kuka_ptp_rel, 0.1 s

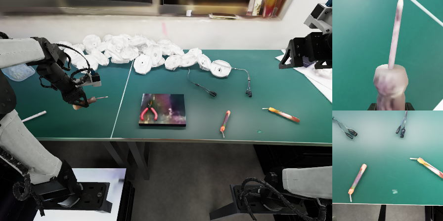R joints -13 76 98 -84 -6 -11, 271 -355 306, 49 -1 -87, -1 -100 0, 94. L joints 14 102 78 -66 13 69, 322 351 89, 5 -22 -97, -82 -57 9, 25. Camera -88 3 547, 63 2 -78, 2 -100 -1

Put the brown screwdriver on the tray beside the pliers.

L: PTP_REL {A1 -5.57, A2 -1.10, A3 -1.42, A4 1.85, A5 -1.92, A6 -9.70}
L: GRIP(0.0)
